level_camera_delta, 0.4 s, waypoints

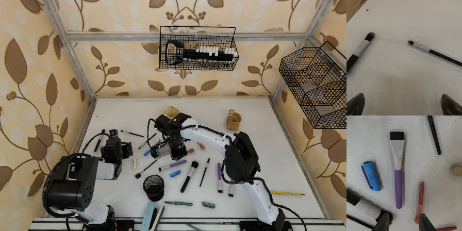R 6 778 431, -2 100 3, -31 -4 95, 36. L -285 807 502, -20 55 81, 97 4 22, 93. Camera 857, -1 75 66, 100 1 0

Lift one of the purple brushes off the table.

R490515507504499506499 L500500500
